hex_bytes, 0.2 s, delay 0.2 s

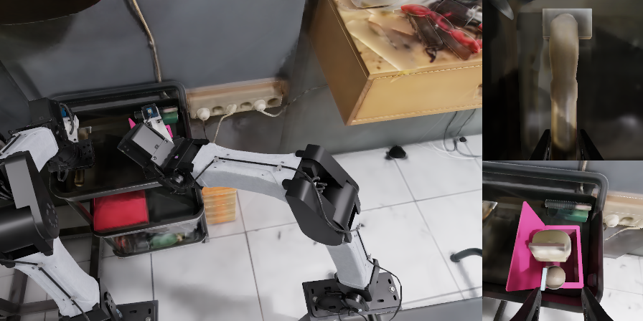R -169 697 456, -27 67 70, 93 0 36, 42. L -392 793 475, -7 93 35, 98 -1 21, 29. Camera 848, 2 85 52, 100 -2 0

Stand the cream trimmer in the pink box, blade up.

82691069988F7CB7C38C787B8D968B70C9A07E1FFF
